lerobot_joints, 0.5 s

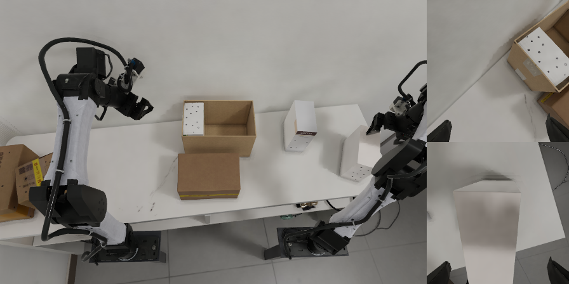R joints -39 120 120 -90 -5 -18, 315 -550 180, 6 6 -100, -35 -93 -8, 90. L joints 1 96 105 -70 24 33, 392 252 291, 46 -38 -80, -62 -78 2, 91. Camera -83 45 920, 46 -3 -89, -3 -100 2
{"right_j1.pos": -39.5, "right_j2.pos": 119.9, "right_j3.pos": 120.0, "right_j4.pos": -90.4, "right_j5.pos": -4.5, "right_j6.pos": -18.5, "right_grip.pos": 98, "left_j1.pos": 1.4, "left_j2.pos": 95.9, "left_j3.pos": 105.0, "left_j4.pos": -70.4, "left_j5.pos": 23.9, "left_j6.pos": 33.3, "left_grip.pos": 99}

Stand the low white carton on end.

{"right_j1.pos": -35.4, "right_j2.pos": 121.0, "right_j3.pos": 121.9, "right_j4.pos": -91.6, "right_j5.pos": 0.4, "right_j6.pos": -14.8, "right_grip.pos": 100, "left_j1.pos": 3.8, "left_j2.pos": 96.1, "left_j3.pos": 107.6, "left_j4.pos": -70.9, "left_j5.pos": 28.8, "left_j6.pos": 37.3, "left_grip.pos": 100}
